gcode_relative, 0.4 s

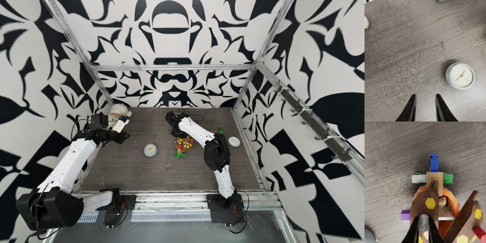R 372 -57 113, 25 -9 -96, -32 -95 1, 11. L 328 282 194, 53 -24 -82, -42 -91 -1, 24. Camera -54 -57 801, 63 -1 -78, -1 -100 1

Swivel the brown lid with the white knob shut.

T1 G91 G1 X-0.5 Y-1.5 Z-0.3 A0.0 B0.0 C0.0 S0.0
T2 G91 G1 X0.0 Y0.0 Z0.0 A0.0 B0.0 C0.0 S24.2
